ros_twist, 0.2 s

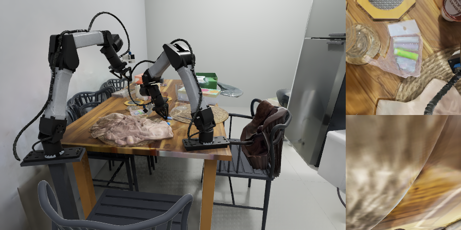R 294 -170 27, -1 -38 -93, 89 -43 16, 16. L 393 44 236, 28 -38 -88, -80 -61 1, 93. Camera -727 -57 451, 92 -14 -37, -15 -99 0

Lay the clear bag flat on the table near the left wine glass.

right_twist: {linear: {x: 0.001, y: 0.003, z: -0.002}, angular: {x: 0.02, y: -0.03, z: 0.00}}
right_gripper: {position: 0.013}
left_twist: {linear: {x: 0.000, y: 0.000, z: 0.000}, angular: {x: 0.00, y: 0.00, z: 0.00}}
left_gripper: {position: 0.093}
